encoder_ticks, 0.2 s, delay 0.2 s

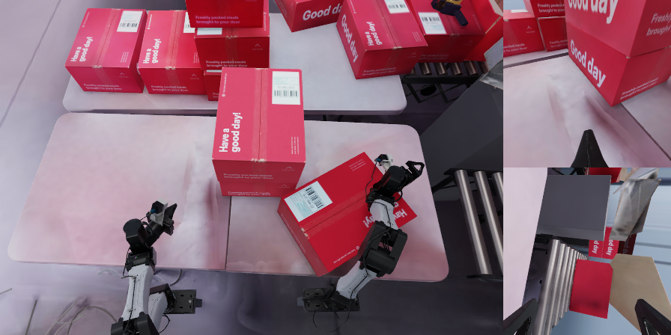R joints -27 111 69 28 34 -84, 445 -637 203, 46 -86 -21, 12 -17 98, 94. L joints 14 58 23 12 41 14, 318 275 189, 83 -47 -29, -49 -87 2, 0. Camera -17 0 1248, 42 -1 -91, -1 -100 1
1744,3316,2829,2369,2439,1097,94,2210,2702,2310,2185,2520,2207,0

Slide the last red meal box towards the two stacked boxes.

1785,3250,2762,2326,2458,1094,94,2207,2699,2312,2186,2523,2205,0
